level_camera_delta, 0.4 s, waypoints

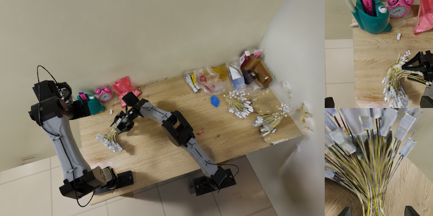R -257 931 360, -75 45 -49, -66 -51 55, 58. L -365 689 342, -11 90 42, 96 -2 28, 92. Camera 992, 0 89 46, 100 0 0

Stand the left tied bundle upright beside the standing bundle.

R511448500499500499460 L500500500
